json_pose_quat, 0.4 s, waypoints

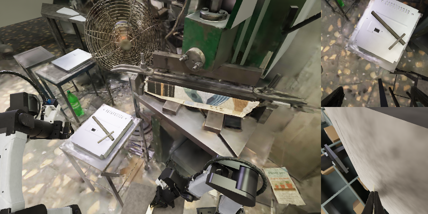R 64 -6 -2, -24 75 -61, -21 -66 -72, 2. L 276 348 309, 48 -2 -88, -4 -100 0, 93. Camera -122 -41 863, 68 -3 -73, -5 -100 -1
{"right": {"position": [0.064, -0.006, -0.002], "rotation": [0.410, -0.897, 0.047, 0.156], "gripper": 0.002}, "left": {"position": [0.276, 0.348, 0.309], "rotation": [0.003, 0.969, -0.018, 0.248], "gripper": 0.093}}

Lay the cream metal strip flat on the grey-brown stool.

{"right": {"rotation": [0.410, -0.897, 0.046, 0.156], "gripper": 0.014}, "left": {"position": [0.276, 0.348, 0.308]}}
